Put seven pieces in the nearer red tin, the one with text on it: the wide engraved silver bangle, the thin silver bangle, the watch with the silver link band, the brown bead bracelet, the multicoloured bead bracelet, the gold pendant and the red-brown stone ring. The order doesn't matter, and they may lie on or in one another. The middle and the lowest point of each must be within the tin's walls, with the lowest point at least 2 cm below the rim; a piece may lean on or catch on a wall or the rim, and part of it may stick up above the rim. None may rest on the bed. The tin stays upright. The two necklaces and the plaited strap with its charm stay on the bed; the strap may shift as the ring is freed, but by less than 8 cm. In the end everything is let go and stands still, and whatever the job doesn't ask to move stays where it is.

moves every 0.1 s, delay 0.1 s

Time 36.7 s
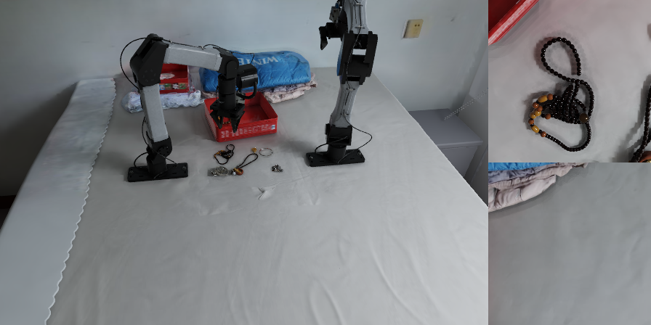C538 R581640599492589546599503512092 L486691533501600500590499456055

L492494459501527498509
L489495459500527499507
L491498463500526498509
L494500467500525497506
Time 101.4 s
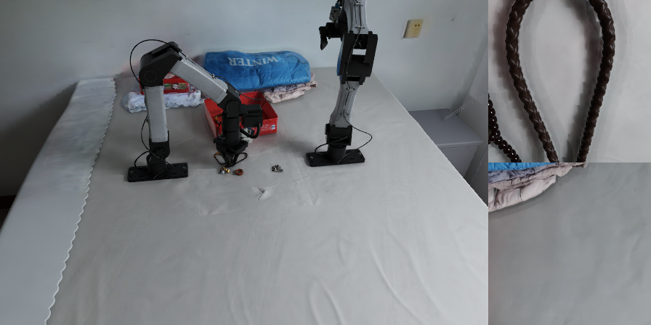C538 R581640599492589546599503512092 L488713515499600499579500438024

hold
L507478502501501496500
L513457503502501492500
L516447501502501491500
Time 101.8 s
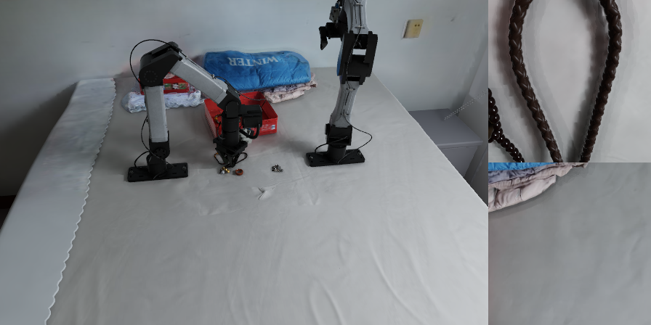C538 R581640599492589546599503512092 L487712515498600499579501438028

L520445500502501489500
L517463491501506496512
L517476485501510500512
L519483482501510500518
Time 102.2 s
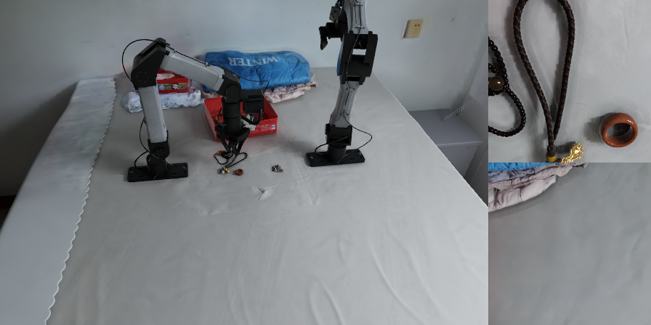C538 R581640599492589546599503512092 L491699513502600499576498435037

L517488485501508500512
L514488489501507499505
L513488491501505498500
L511489493501505498500
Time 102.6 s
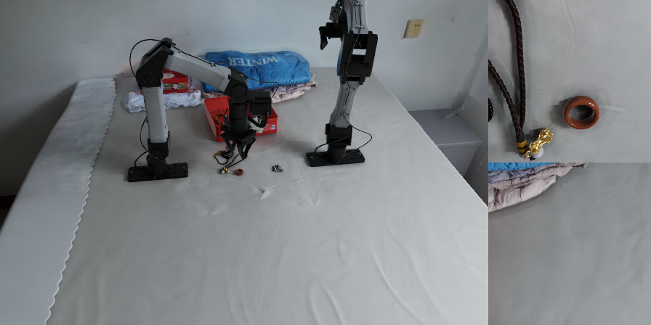C538 R581640599492589546599503512092 L495697508501600499570499429051

L506493496501503499500
L502497499
L500500501501500501500
L497502501
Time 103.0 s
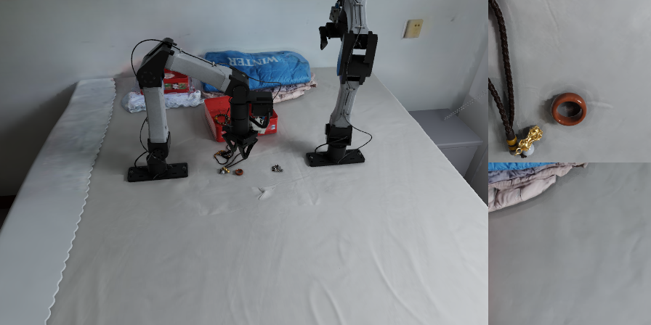C538 R581640599492589546599503512092 L496696506501600499569499427051

L497502501
L497502501
L498501501
L498501501
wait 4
L499511500
L500522499
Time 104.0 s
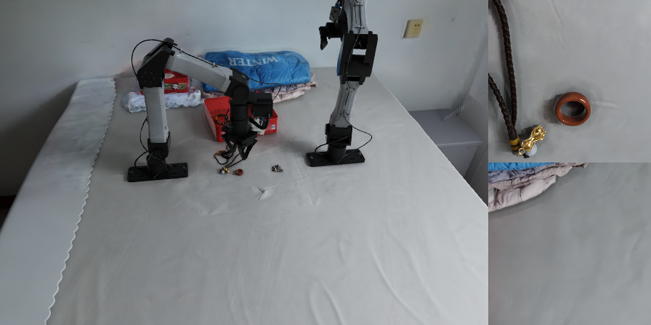C538 R581640599492589546599503512092 L496697506500600500569499427051

L499529499
L498529499
L498525500
L499522500
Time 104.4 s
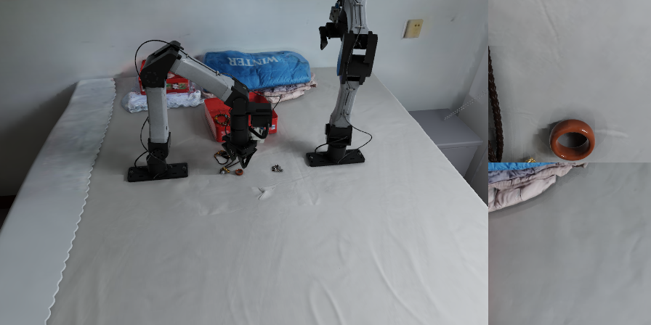C538 R581640599492589546599503512092 L496706506500600500568500427051

L499519500
L499516500
L499512500
L500509500
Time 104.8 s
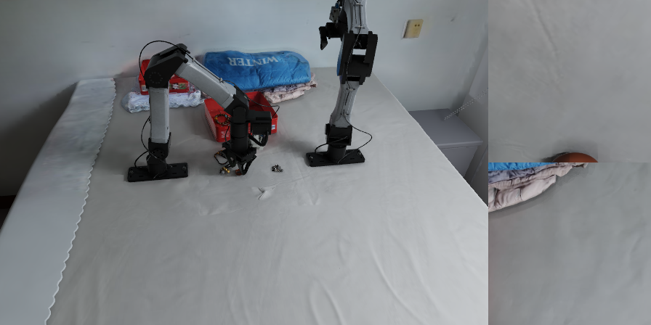C538 R581640599492589546599503512092 L495713506500600500568500427051

L501505500500500500495
L501503500500500500495
L501501500500500500492
L500501500500500500492
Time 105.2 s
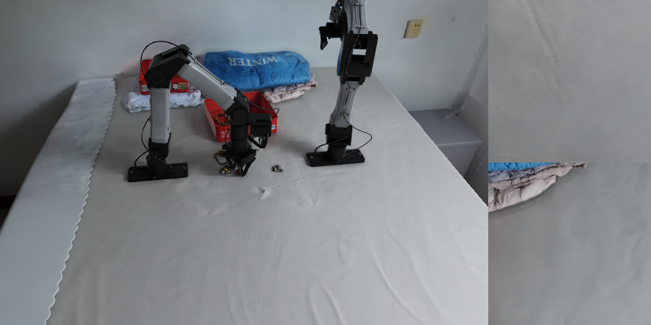C538 R581640599492589546599503512092 L495714506500600500568500427046

L500501500500500500492
L500501500500500500492
L500501500500500501492
L500501500500500501492
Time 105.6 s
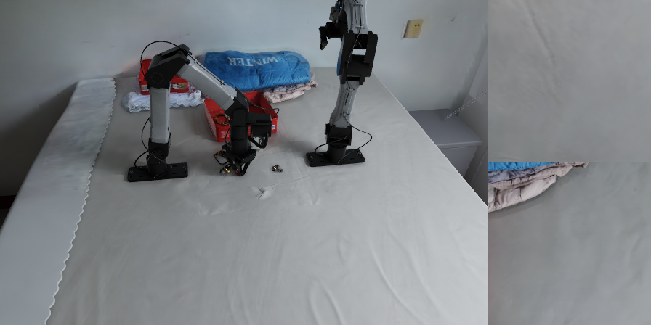C538 R581640599492589546599503512092 L495714506500600500568500427034

L500501500500500501492
L500501501500500501492
L500501501500500501492
L500501501500500501495
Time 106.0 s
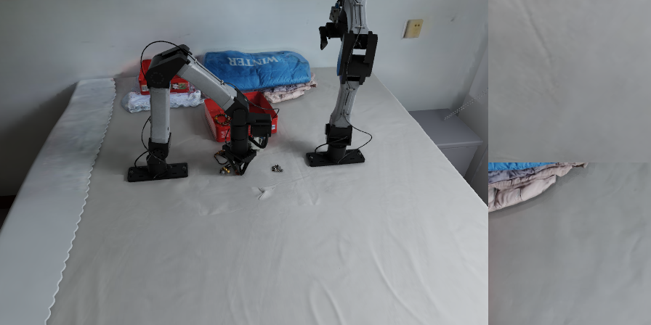C538 R581640599492589546599503512092 L495714506500600499568499427028

L500501501500500501495
L507485501500500497506
L513468501501499493500
L515455501501499492500
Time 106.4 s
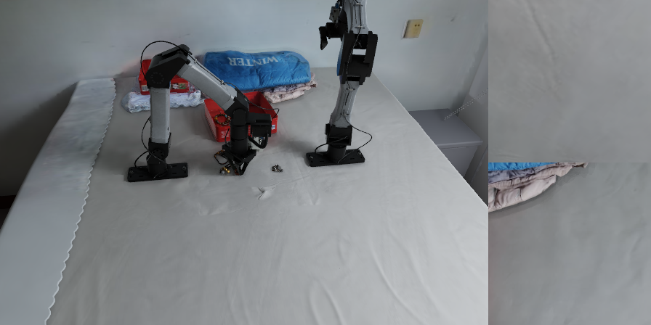C538 R581640599492589546599503512092 L495714506499600499568501427028

L515445501500500490500
L512443506500499491500
L509444511500498491500
L508446515500499492500
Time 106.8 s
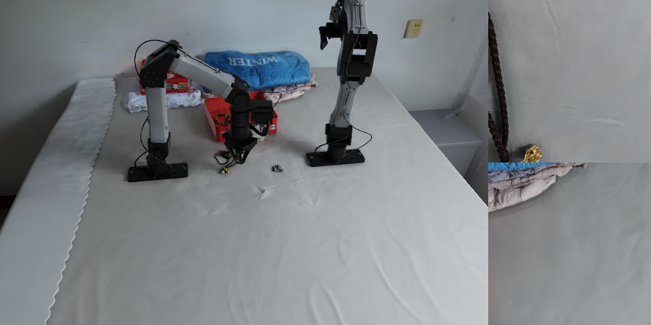C538 R581640599492589546599503512092 L496701506500600500568500427028

L507447520500499492500
L506466513500501493500
L505483506500502495500
L502494501500502497500
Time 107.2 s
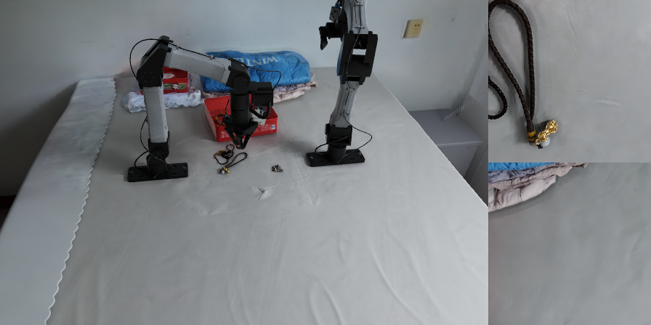C538 R581640599492589546599503512092 L496690510501600500570499428028

L501497500500501498500
L500499499500501500500
L498502499
L498505499499501502500
L497504499
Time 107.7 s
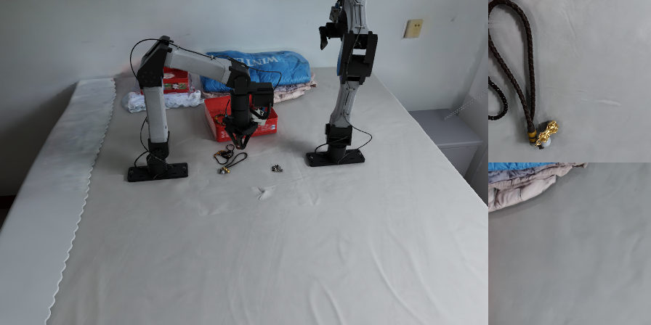C538 R581640599492589546599503512092 L496691510500600500569500428028

L498502499
hold
hold
hold
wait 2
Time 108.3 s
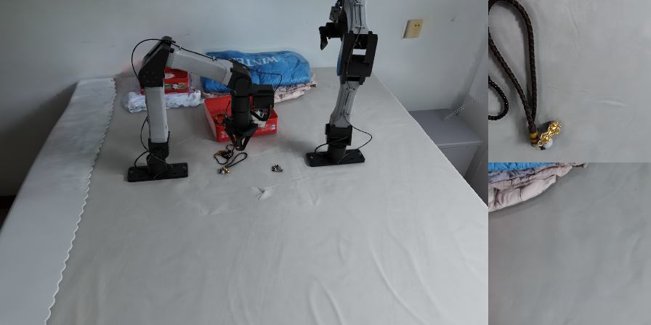C538 R581640599492589546599503512092 L496692510499600500569501428028

hold
L500498499
L501498499
L501498499
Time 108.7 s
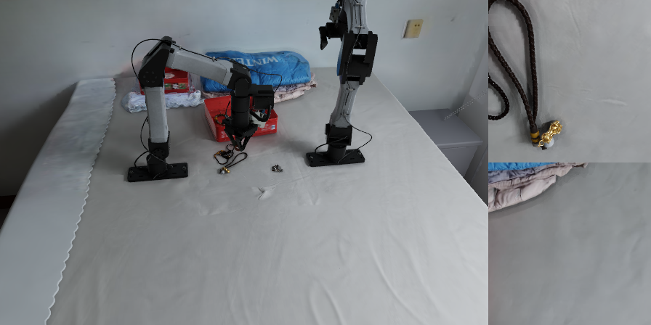C538 R581640599492589546599503512092 L495692510498600500568501427028

L501498499
L500498499
L501498499
L505494513500496497500
L510489527501493495500
L513487532501493494500
L512488537501491495500
L509491540501490498500
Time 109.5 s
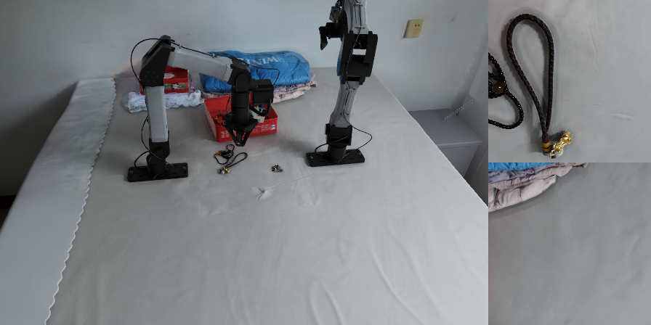C538 R581640599492589546599503512092 L496691517501600499573499432028

L508495543501486499500
L508497544500484500500
L507497545500483500500
L508497545501483500500
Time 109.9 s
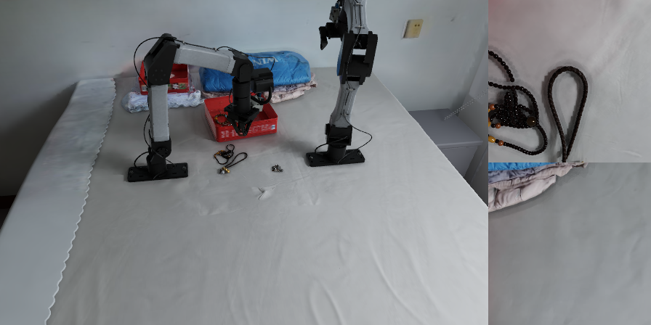C538 R581640599492589546599503512092 L498690530502600500583498444028

L508497545501483499500
L507497545501482500500
L506497546500481500500
L506498546500481500500
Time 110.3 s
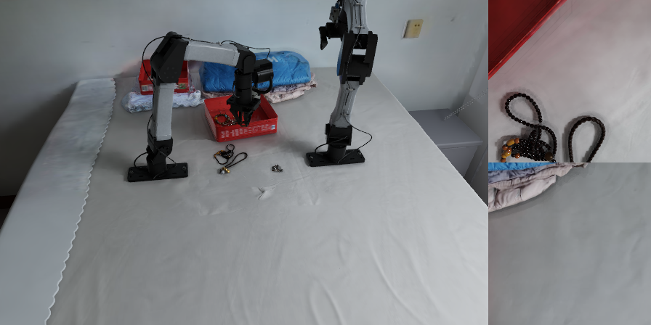C538 R581640599492589546599503512092 L500690544502600500591498458028

L506498546501481499500
L505499545501481500500
L505498545500481500500
L505499546500480500500
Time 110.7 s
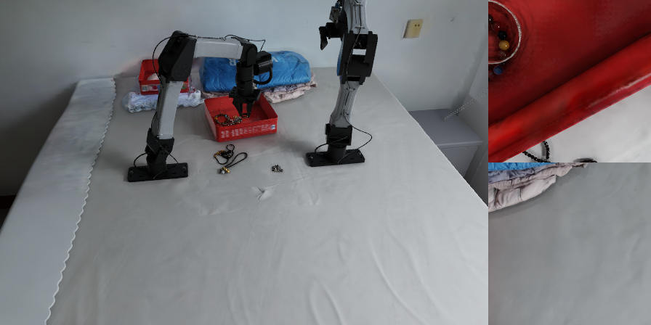C538 R581640599492589546599503512092 L501690558502600500597498475028

L505504546501479500500
L504508545501478499500
L504518541501482499500
L505525538501485499500
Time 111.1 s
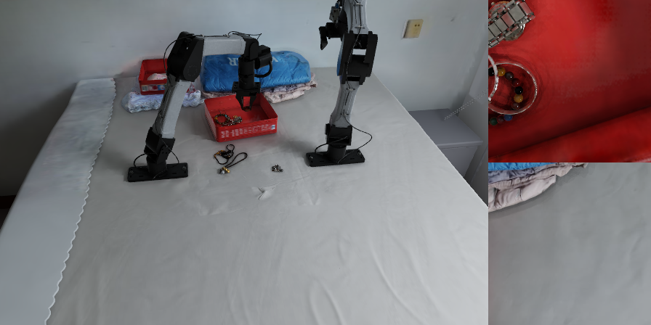C538 R581640599492589546599503512092 L502692571502600501600498494028

L503534527500490500500
L500536517499493502500
L495535508498494503500
L493528504497495503500
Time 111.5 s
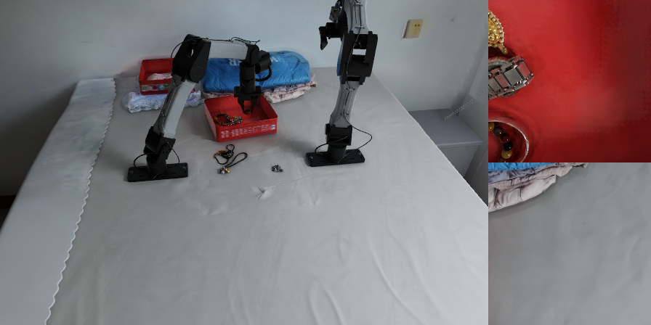C538 R581640599492589546599503512092 L504701579502600502600498501028

L493526505498495503500
L496524508499495502500
L496525507499495502500
L495524506498495502500
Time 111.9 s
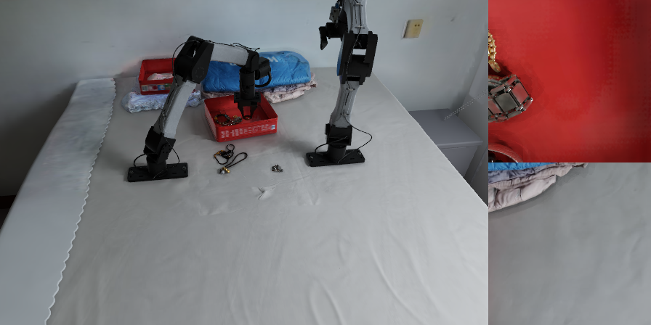C538 R581640599492589546599503512092 L503707579502600501600498503028

L494521506498496502500
L495518506499496502500
L498514502499497502500
L500512499
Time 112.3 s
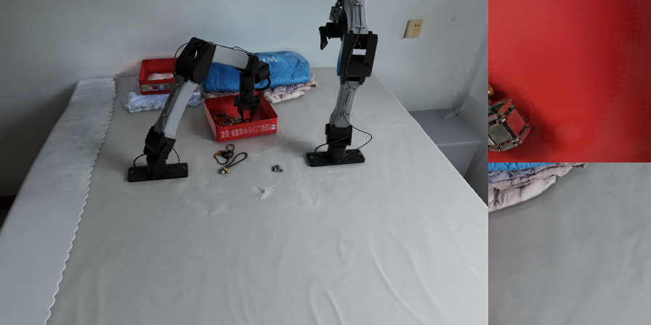C538 R581640599492589546599503512092 L503711580501600500600499504028

L502510497499499502500
L502510498
L501510499
L501510499
L501509499
L501509499
L501507499
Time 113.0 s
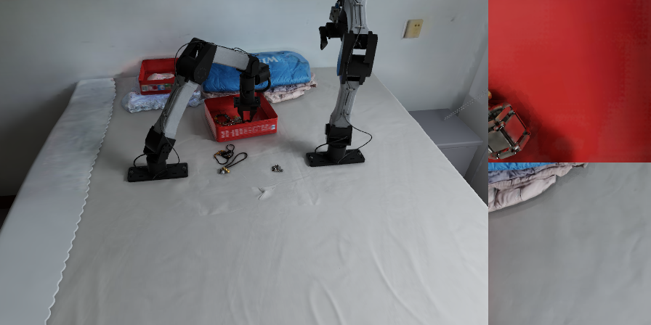C538 R581640599492589546599503512092 L503712580500600499600500505028

L502503500
L502501500
hold
hold
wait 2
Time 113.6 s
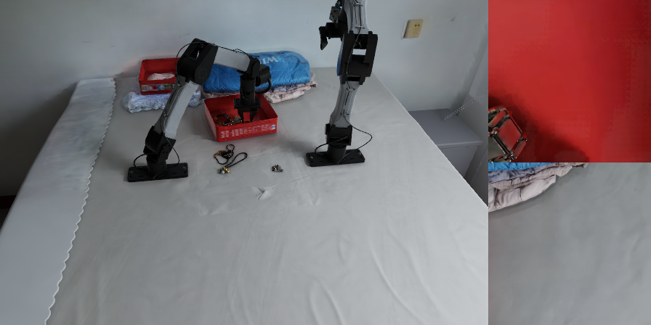C538 R581640599492589546599503512092 L503713579499600499600501505028

hold
hold
L500499502
L500499502
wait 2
L500499501501500499515
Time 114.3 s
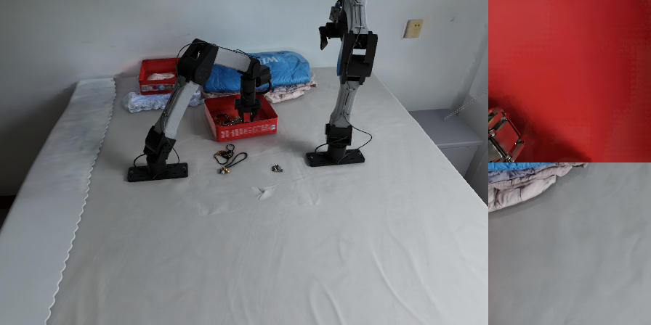C538 R581640599492589546599503512092 L503714579499600499600501506028

L500499501500500499515
L501484501501500499508
L502470502502500498500
L505456505504500496500
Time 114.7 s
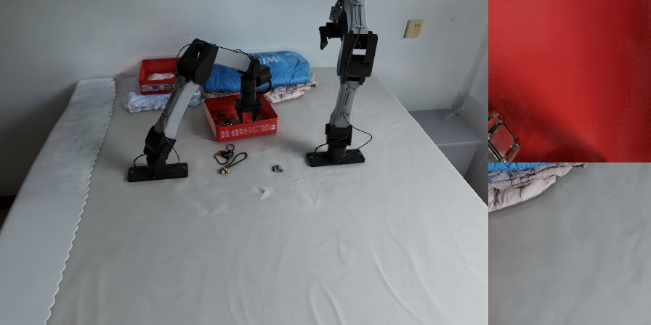C538 R581640599492589546599503512092 L503713580499600499600501506041

L507447507506500493500
L505441505506500494500
L503436503505500494500
L502445502503500496500
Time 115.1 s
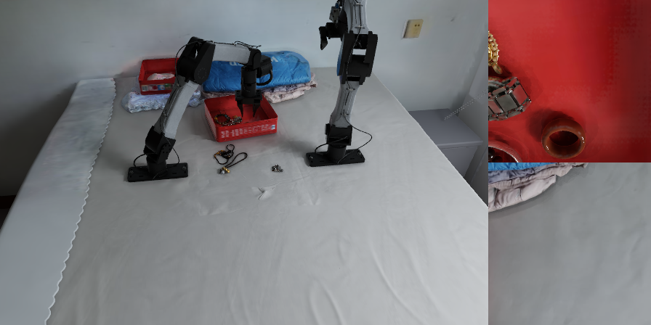C538 R581640599492589546599503512092 L504703581500600500600500506041

L501457501501500498500
L500457500501500499540
L500456500501500499540
L500474501501500499529
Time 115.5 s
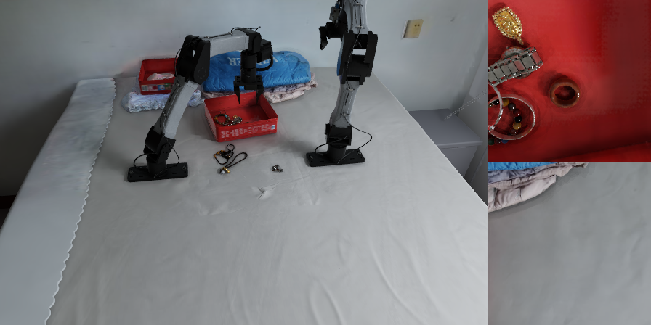C538 R581640599492589546599503512092 L504688580501600500600499506072

L500493500500500500512
L497506497498500502506
L496507497497500502500
L496506496497500502500
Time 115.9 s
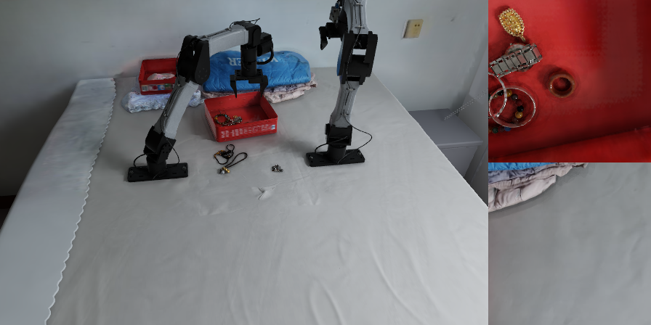C538 R581640599492589546599503512092 L504684581502600502600498506092

L496506496497500502500
L496505496497500502500
L496504496498500502500
L496504496498500502500
L496504496498500502500
L496504496498500502500
L496503496
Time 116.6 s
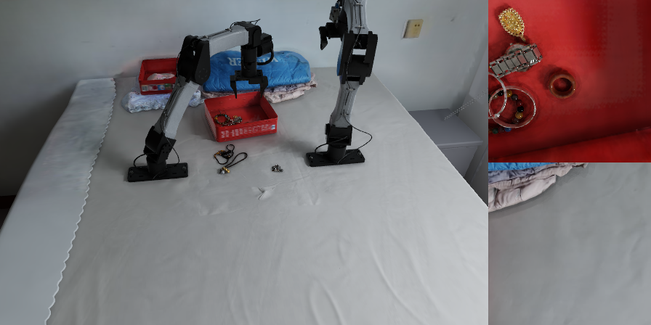C538 R581640599492589546599503512092 L504684581501600501600499506092

L497502497
L497501498
L498501498
L498501498
